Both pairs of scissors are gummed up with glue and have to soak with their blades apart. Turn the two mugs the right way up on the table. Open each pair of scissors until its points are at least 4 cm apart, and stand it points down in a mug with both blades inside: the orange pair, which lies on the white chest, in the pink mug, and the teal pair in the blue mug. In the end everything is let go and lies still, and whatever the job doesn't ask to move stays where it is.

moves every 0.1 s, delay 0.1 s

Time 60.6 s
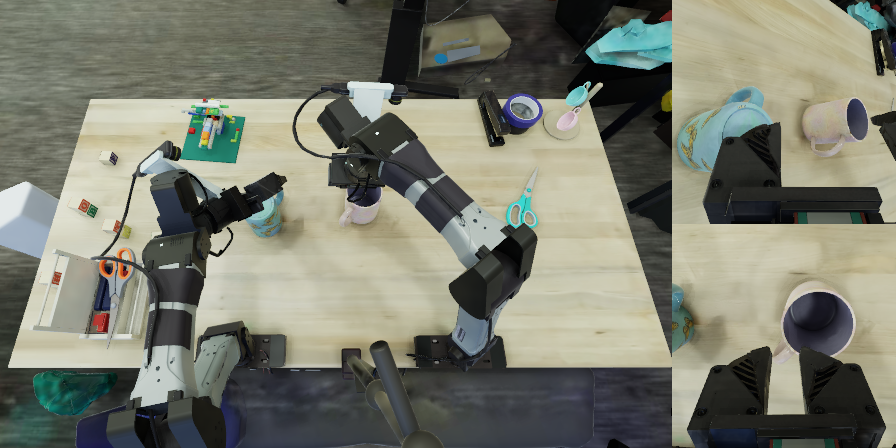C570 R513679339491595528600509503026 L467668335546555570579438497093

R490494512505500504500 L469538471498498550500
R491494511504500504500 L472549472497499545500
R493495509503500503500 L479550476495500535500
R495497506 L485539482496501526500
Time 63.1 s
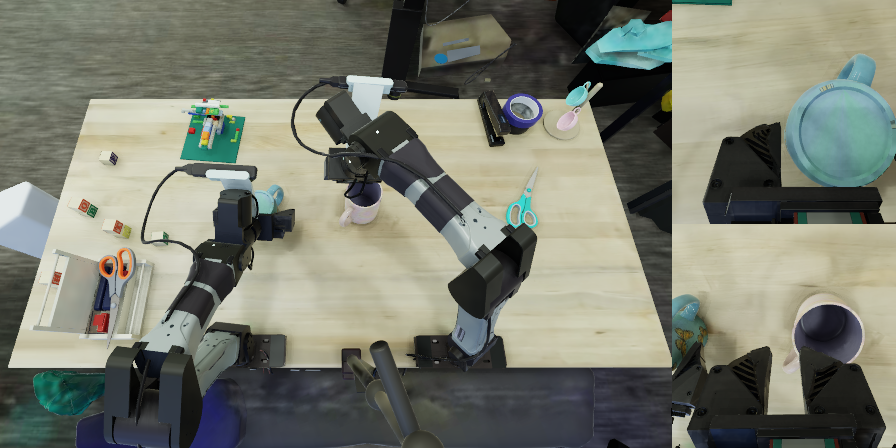C570 R511677342487594532599513503026 L460701336505574567600499493093

L500498506
L500499504
L500502501
L500503500
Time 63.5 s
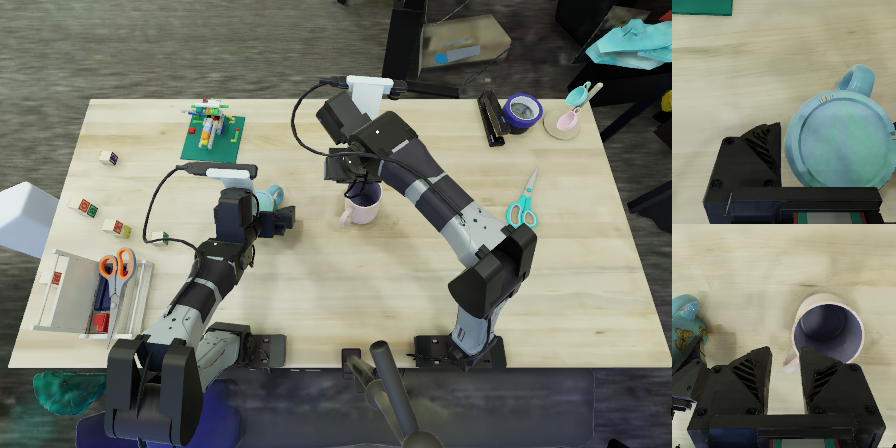C570 R511677342487594532599513503026 L461700338505572570600499493093

L500503500
L500503499
L499502499
hold
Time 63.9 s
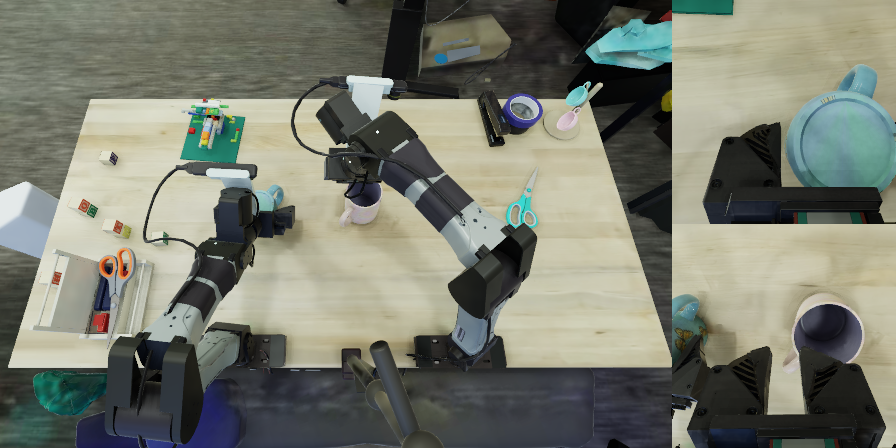C570 R511677342487594532599513503026 L460700339505572569600499493093

hold
hold
hold
R503496491499500506500 L501500500499500500477
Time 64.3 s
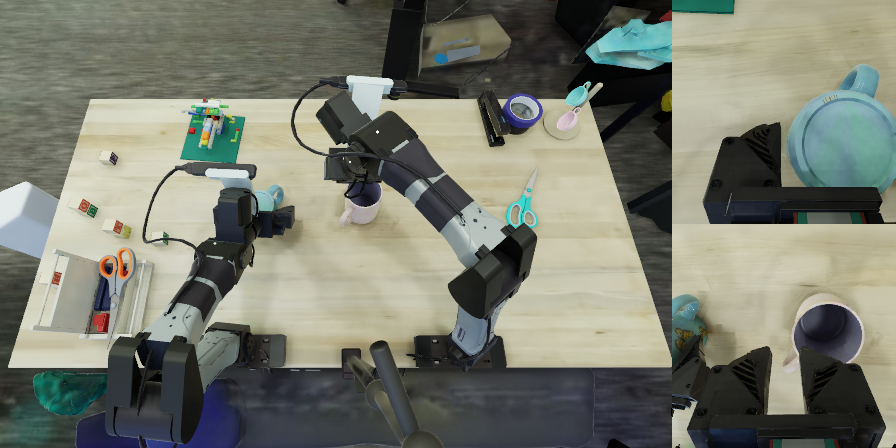C570 R511677342487594532599513503026 L460701338505572569600499494093

R506491483498499512500 L501500500499500500477
R515477468499499524500 L500488501503500500487
R518455460502499535500 L500476502508500499486
R520439460507500545500 L504457503514500496486
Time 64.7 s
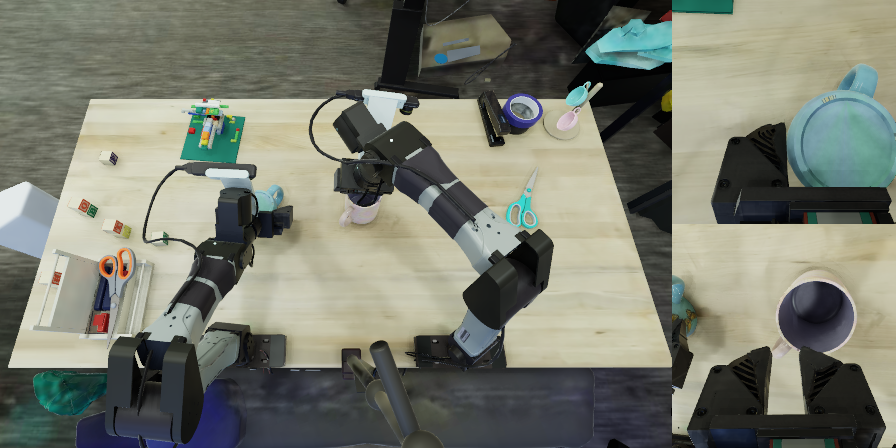C570 R519680332477594524597525498026 L460700338505572569600499493084

R517433465509500551500 L508437507520500492490
R512434481511499552500 L528427516518501474490
R507434494512498551500 L547425523513503458490
R500432510513497550506 L559427527506505447490
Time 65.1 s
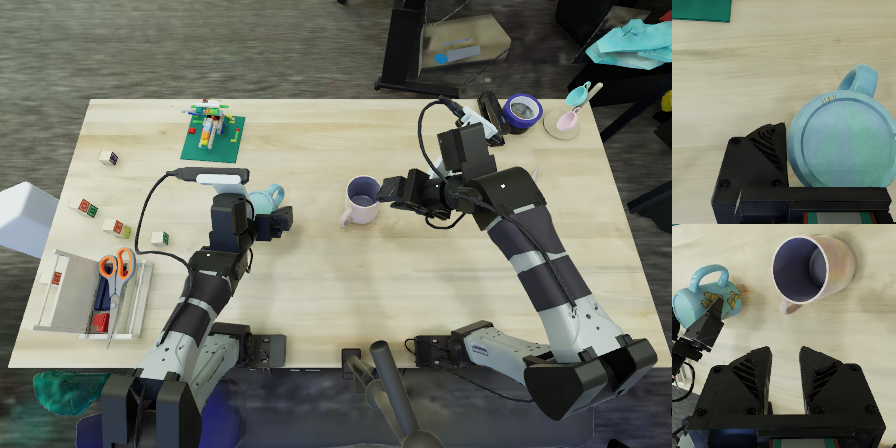C570 R532664324441573535574566489026 L464692336516567573599484493084

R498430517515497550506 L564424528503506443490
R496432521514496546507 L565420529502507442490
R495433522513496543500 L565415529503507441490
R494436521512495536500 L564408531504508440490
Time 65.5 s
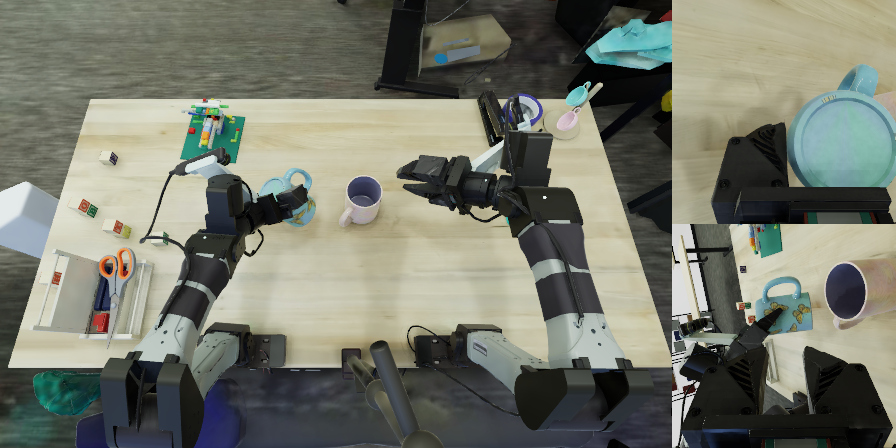C570 R537652333420539545538592488035 L480684341547558566578438499084

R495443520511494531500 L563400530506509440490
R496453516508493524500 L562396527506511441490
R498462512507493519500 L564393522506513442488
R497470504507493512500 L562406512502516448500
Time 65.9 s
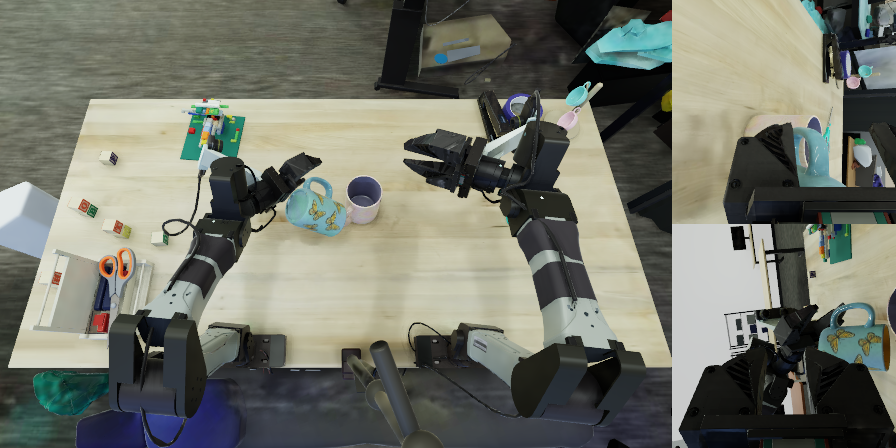C570 R537643339413517546515598491035 L493671349569533565541409503071

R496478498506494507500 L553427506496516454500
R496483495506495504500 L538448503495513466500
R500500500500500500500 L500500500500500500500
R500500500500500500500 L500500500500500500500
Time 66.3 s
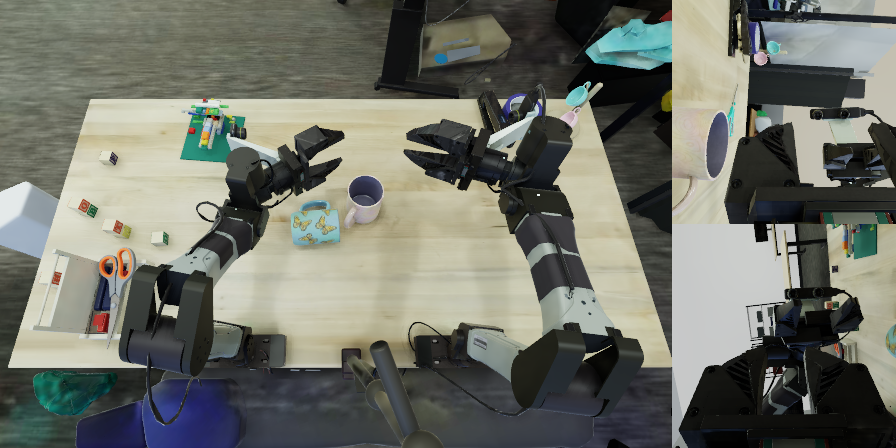C570 R537639341411510544507599491035 L508659353583508555504400507070

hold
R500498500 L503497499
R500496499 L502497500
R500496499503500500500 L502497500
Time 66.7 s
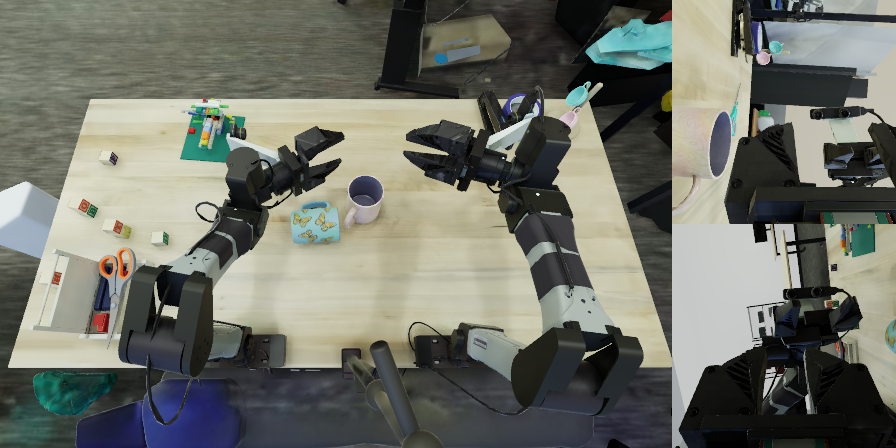C570 R537640341411511544507599489035 L507659353583509555506400507070

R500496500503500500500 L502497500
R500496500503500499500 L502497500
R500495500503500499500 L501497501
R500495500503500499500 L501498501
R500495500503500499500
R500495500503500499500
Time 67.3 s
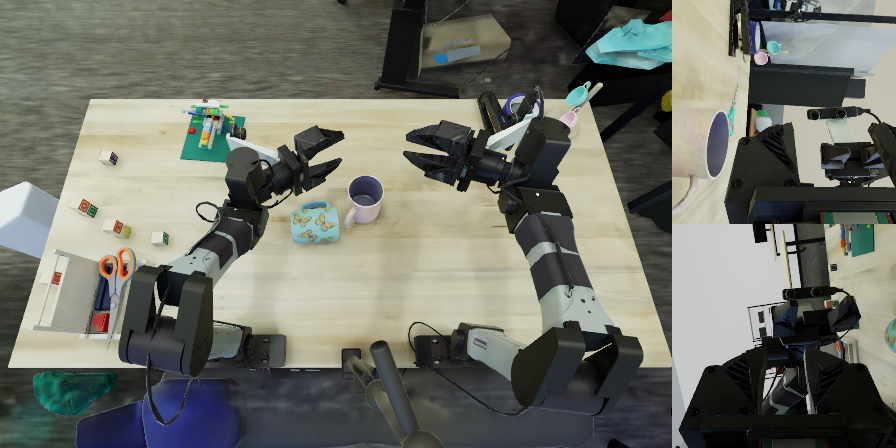C570 R537641341411511544507599488035 L507659353583508555505400507070

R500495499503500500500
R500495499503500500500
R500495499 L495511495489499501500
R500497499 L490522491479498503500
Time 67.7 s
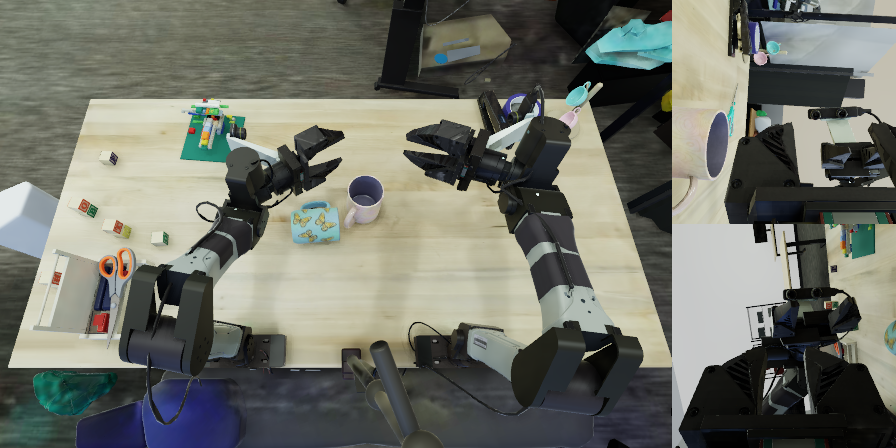C570 R537640341411511544507599490035 L507659353583508555505400507070

R499497499 L483530483467496503500
R499498498 L477529477462494504500
R499499498 L472525474459492504500
L471524473458492504500
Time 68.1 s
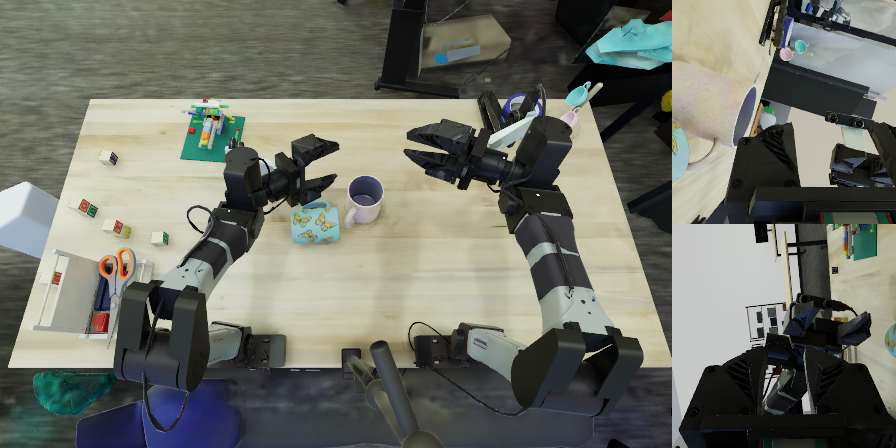C570 R537639341411510544507599493035 L502667348580528553507408538070

R500502500 L472528470456492504504
R500503500 L471532466454492504500
R500503500 L470533462451491504510
R500503500 L470532459450491504508
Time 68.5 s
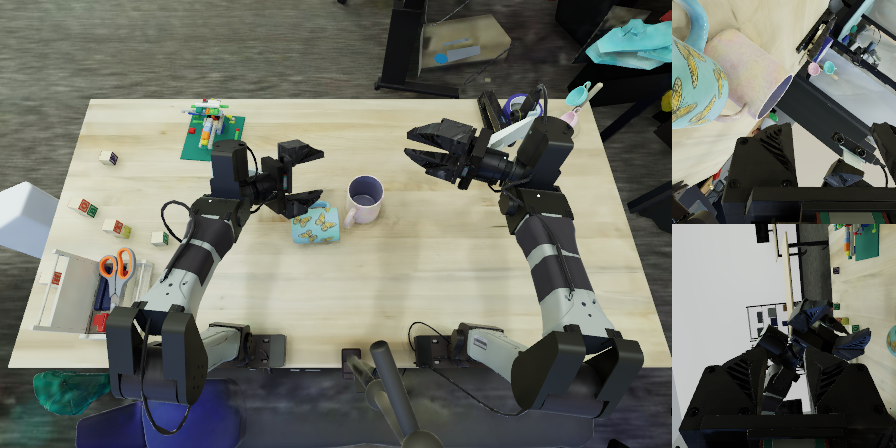C570 R537638341411510544507599493035 L495673343575547546506425566075

R500503500 L469538459448491504512
R500503500 L468546456445491504509
R500502500 L470553458448491504509
L473554461452492504500
